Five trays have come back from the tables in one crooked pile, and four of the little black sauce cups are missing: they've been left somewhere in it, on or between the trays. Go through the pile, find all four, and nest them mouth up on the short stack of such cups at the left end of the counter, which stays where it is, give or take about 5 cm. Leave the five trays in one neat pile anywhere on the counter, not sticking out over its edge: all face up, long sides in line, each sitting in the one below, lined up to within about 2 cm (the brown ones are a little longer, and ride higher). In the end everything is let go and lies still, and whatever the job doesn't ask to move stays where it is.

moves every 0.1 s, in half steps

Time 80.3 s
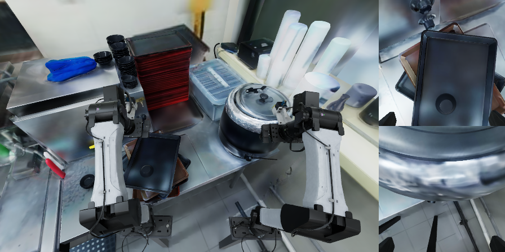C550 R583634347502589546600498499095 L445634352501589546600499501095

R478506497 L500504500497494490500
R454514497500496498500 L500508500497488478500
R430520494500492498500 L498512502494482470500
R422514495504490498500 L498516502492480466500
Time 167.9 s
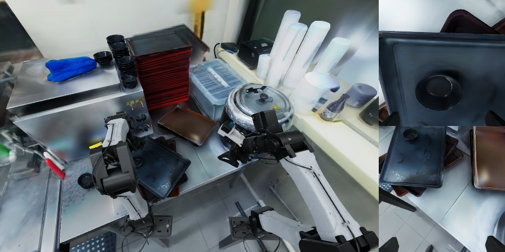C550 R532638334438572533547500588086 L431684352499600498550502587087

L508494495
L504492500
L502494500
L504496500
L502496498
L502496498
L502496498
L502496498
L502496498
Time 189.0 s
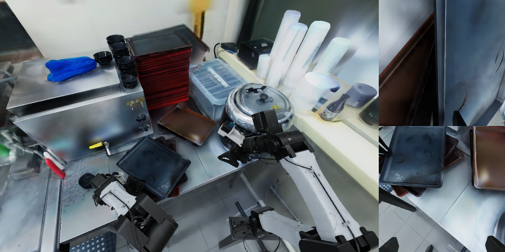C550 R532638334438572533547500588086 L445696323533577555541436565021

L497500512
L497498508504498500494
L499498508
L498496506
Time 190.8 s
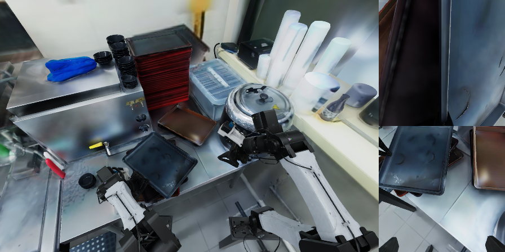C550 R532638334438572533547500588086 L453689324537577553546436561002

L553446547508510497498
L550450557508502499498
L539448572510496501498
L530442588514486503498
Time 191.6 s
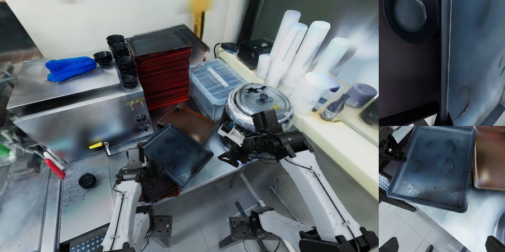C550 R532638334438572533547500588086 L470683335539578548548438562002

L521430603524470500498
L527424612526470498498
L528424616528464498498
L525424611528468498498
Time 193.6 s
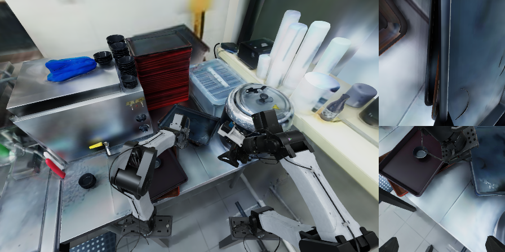C550 R532638334438572533547500588086 L494686385524581554534441573002

L499466602526528496498
L490472587526524496498
L481476579524522498498
L486484567522514499498
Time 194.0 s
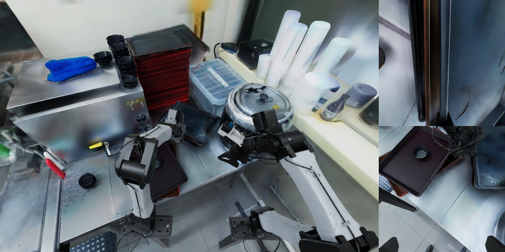C550 R532638334438572533547500588086 L491689393530580552539440570002

L494484559522510499498
L501482550522506499498
L501482550522504499498
L501482548522504499498
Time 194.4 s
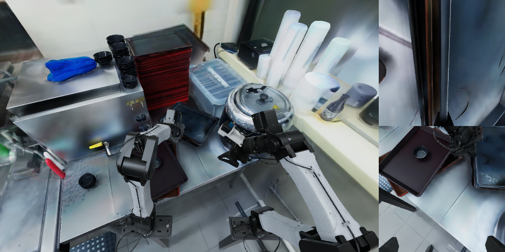C550 R532638334438572533547500588086 L490691394531580551541440569002

L499486546520502499498
L497490544518502499498
L493492543518500499498
L495488540518500499498
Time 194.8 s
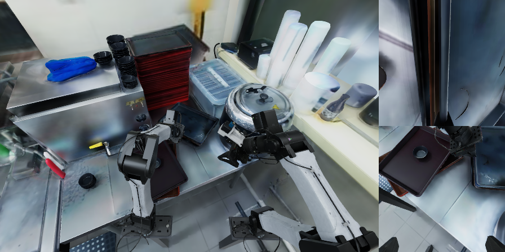C550 R532638334438572533547500588086 L489693395531580551541441569002

L497484540518500499498
L498482538518502499498
L500482538518502499498
L500482538518502499498
L498482538518500499498
L500480538518502499498
L498480538518502499498
L498480536518502499498
L498480538518500499498
L498480538518500499498
L500480536518500499498
L500480536518500499498
L500480536518500499498
L500480536518500499498
L500482536518500499498
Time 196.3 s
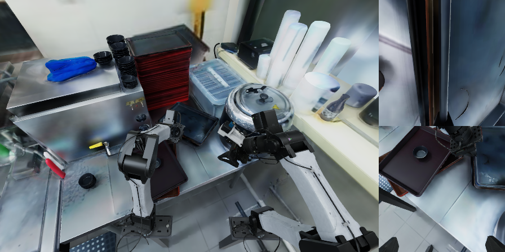C550 R532638334438572533547500588086 L489693396531580552541439568002

L498482534516500501498
L498486528514500501498
L498486524512500501498
L498486524512500501498
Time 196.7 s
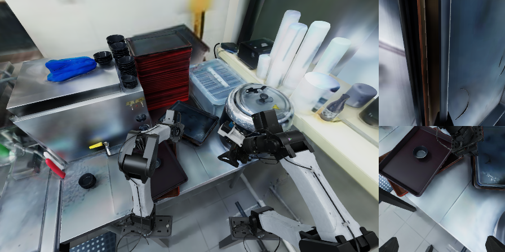C550 R532638334438572533547500588086 L489692397532579553541438567002

L498486524512500501498
L497486522510500501498
L497486522510500501498
L497488522510500501498
L497488522510500501498
L495486522510500501498
L497486522510500501498
L497486522510500501498
L497486522510500499498
L494500526510500501498
L488514533510500503498
L488524533510500503498
L490528531510500503498
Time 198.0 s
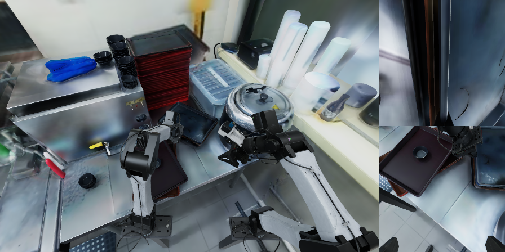C550 R532638334438572533547500588086 L488697398531579553541439568002

L494522526510500503498
L495518520510500501498
L493514514508500503498
L492516506504500504498
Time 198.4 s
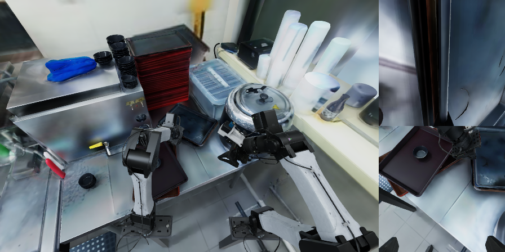C550 R532638334438572533547500588086 L488701399531579553542439567002

L490514503500500504498
L490520499498498504498
L490520499498498504514
L490518501498498506506
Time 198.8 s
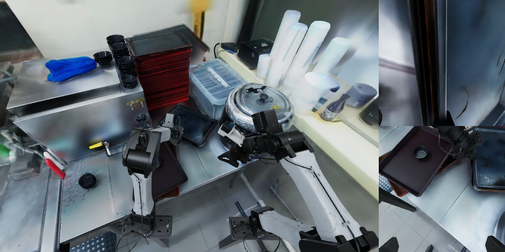C550 R532638334438572533547500588086 L488700399531578554541438567007

L490518499
L488522495494498506500
L490520497496498506500
L490520497496498506500
L490520497496498506500
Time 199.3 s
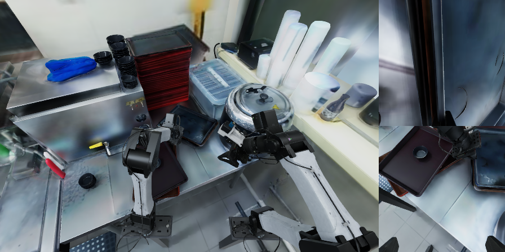C550 R532638334438572533547500588086 L488701399531579553542438567006

L488516495496498506524
L488512493496498504524
L481502483494498506514
L474494470490498507500
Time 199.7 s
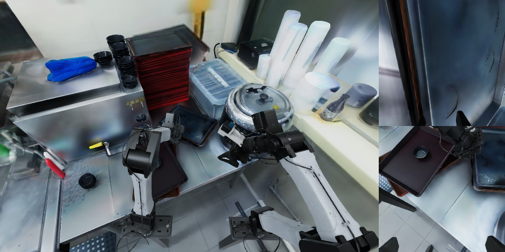C550 R532638334438572533547500588086 L489699401533576556541435564029

L469470460490498507500
L465448456492498506500
L466448434481498511500
L473456418471498516500
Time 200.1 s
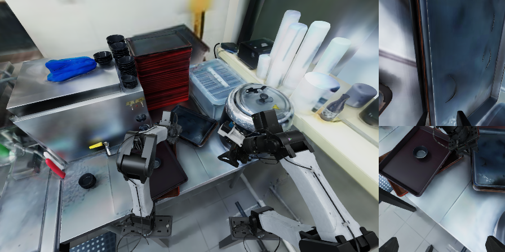C550 R532638334438572533547500588086 L485693395530579553542439567029

L479476427473498516500
L471480424469498518500
L465474418467500520500
L470468432473502518500
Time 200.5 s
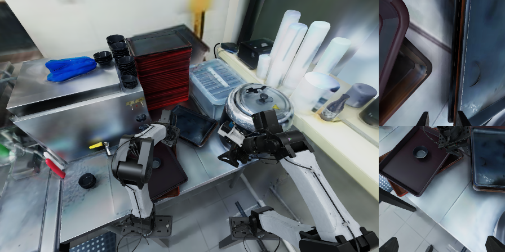C550 R532638334438572533547500588086 L481692385524588540545453576029

L459460430475502518512
L451462423473502518512
L451468429475500518507
L443470425473500518514
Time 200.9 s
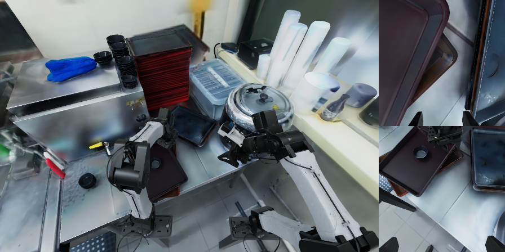C550 R532638334438572533547500588086 L476688376519594530549465580044

L439472422473500518514
L445476427475500518507
L441476422473500518514
L440476416471502520514
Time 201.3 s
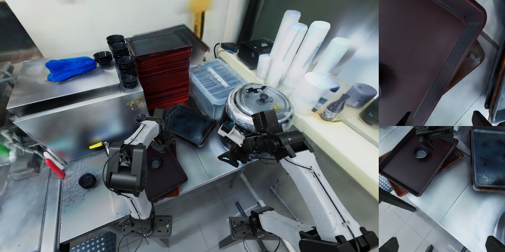C550 R532638334438572533547500588086 L468687368512597519551477583064

L447478427475500518508
L443474425473500520512
L447472427475500518512
L450472433477500518507
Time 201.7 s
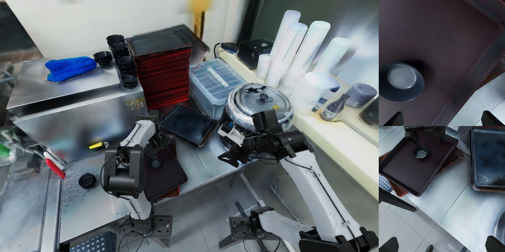C550 R532638334438572533547500588086 L462686361506599510551488585080

L452478441481500515508
L457482449483500513508
L461486454485500513500
L471494462489500511500
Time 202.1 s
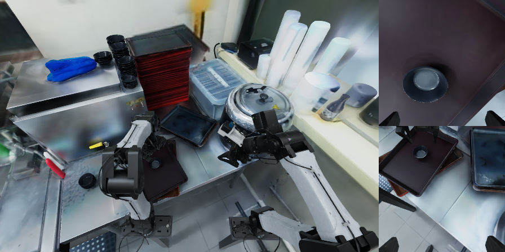C550 R532638334438572533547500588086 L456685356502600503551496586087

L484500467490500507500
L490506469492500505500
L490508473492498505500
L491508479494498504500
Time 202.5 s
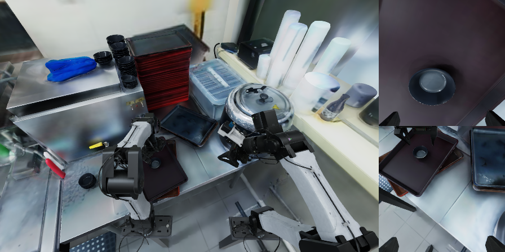C550 R532638334438572533547500588086 L455687354501600501551499586087

L491508483
L491508483
L491504481494498504500
L491500483494498504500
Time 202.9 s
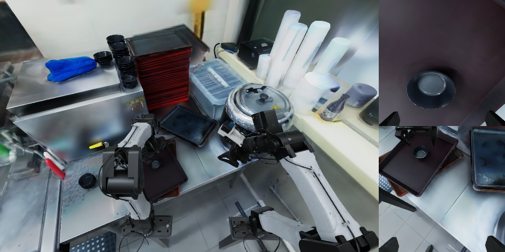C550 R532638334438572533547500588086 L455689354501600502551498586087

L491498481494498504500
L491498481494498504500
L493498478494498504500
L493496478494498504500
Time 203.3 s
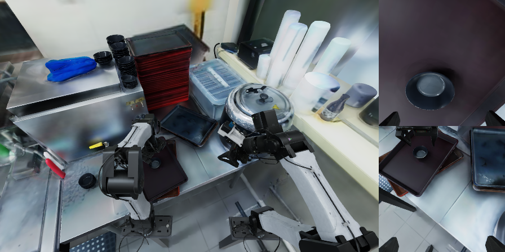C550 R532638334438572533547500588086 L455689354501600502551498586087

L491496479492498505500
L491494479494498504500
L493494478494498504500
L493494478494498504500
L491494479494498504500
L491494479494498504500
L493494478494498504500
L493494478494498504500
L491496479494498504500
L491494479494498504500
L493494478494498504500
L491494481494498504500
L491494479494498504500
L493494478494498504500
L493494480494498504500
L491494481494498504500
L491494481494498504500
L493494480494498504500
L493494478494498504500
L488516475494498504500
L486540471494498504500
L486554469492498505500
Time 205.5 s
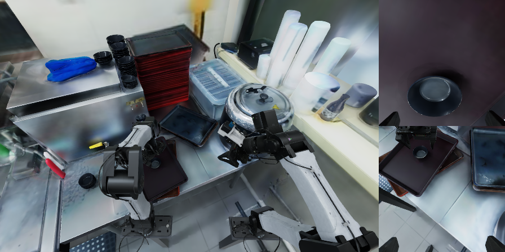C550 R532638334438572533547500588086 L455694352501600500551499586087

L488552477496498504500
L489538489
L492532493
L492522493494500504500
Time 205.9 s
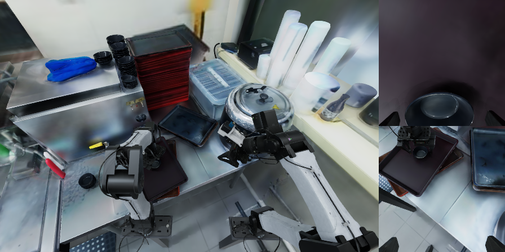C550 R532638334438572533547500588086 L455699352501600502551498586087

L491518489492500505500
L491514483492500503486
L491510479490500503486
L493508478490500503492
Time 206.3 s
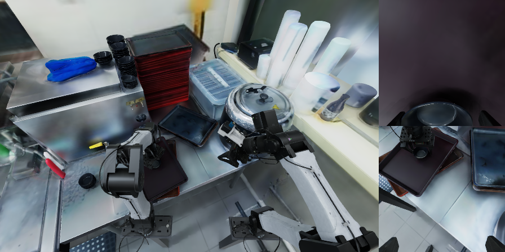C550 R532638334438572533547500588086 L454700353500600503551497586074

L493506478490500503500
L495506478490500503500
L495506478490498503500
L494506476490498503476
L494506476490498503476
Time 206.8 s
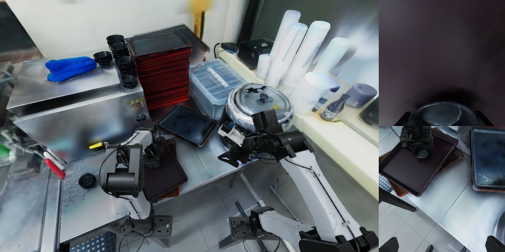C550 R532638334438572533547500588086 L454700353500600504551497586062

L494506476490498503487
L494506476488498503489
L494506476488498503489
L494506476490498503489
L490478465484502503490
L483452451480506503490
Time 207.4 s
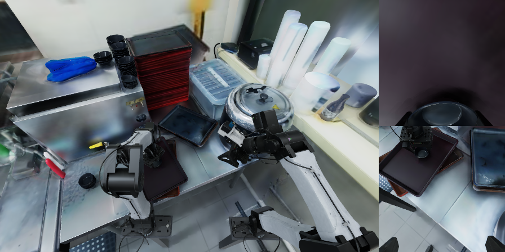C550 R532638334438572533547500588086 L454700352501600502551498586061

L459438451482510503490
L437428460490510503490
L430432466496512502490
L424450465498512502490
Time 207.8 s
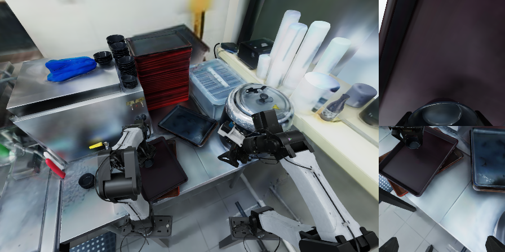C550 R532638334438572533547500588086 L446693349501600499552501585061

L423464463496512502490
L417472463496512502490
L442476474498512502490
L442472476498512502490
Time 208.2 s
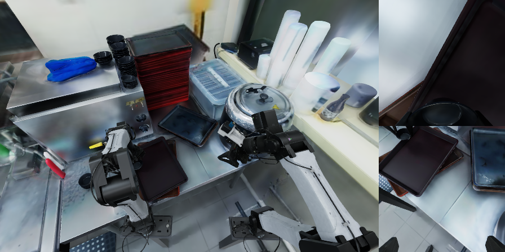C550 R532638334438572533547500588086 L432691344501600499553501585061

L438468474498510502490
L424464469498508502490
L442472474498506502490
L444476472496508500490
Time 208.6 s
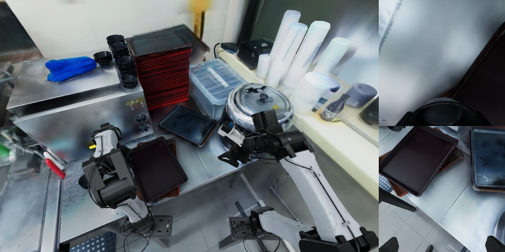C550 R532638334438572533547500588086 L421688342500600501553500585061

L442480472494508500490
L426478471496506500490
L442484476494504498490
L446488473494506498490
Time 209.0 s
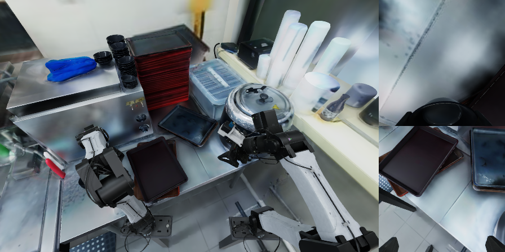C550 R532638334438572533547500588086 L410686338499600501553500585061

L442490470494506496490
L428490467494506496490
L444490472494504496490
L448488475494506496490
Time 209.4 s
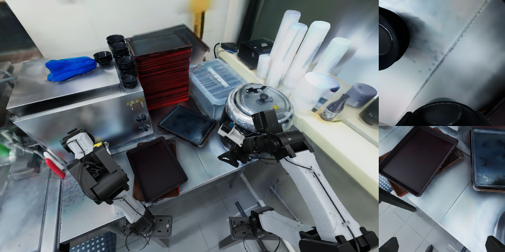C550 R532638334438572533547500588086 L398686334499600501552500585061

L448484473494506494490
L432482468494504494490
L426482467496502496490
L438484470496502496490
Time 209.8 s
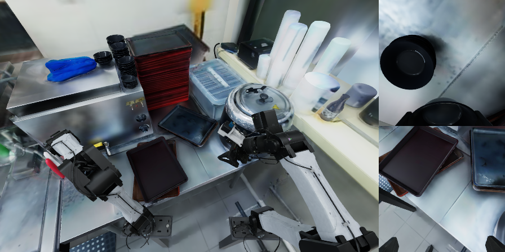C550 R532638334438572533547500588086 L386684331498600501551500586061

L453484479496504496490
L463486482496504496490
L471490486496502496490
L485492485496502496490
